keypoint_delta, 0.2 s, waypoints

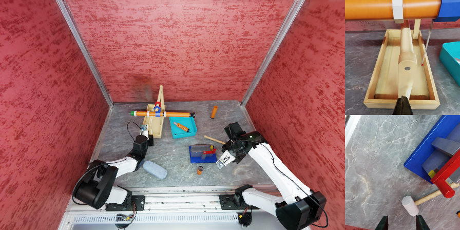R 296 722 313, -2 99 17, -64 -14 75, 32. L -163 770 488, 6 34 94, 100 -1 -6, 0. Camera 888, 0 77 64, 100 0 0

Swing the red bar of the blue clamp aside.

R500500500503501497497499503 L501500505500499499500499499
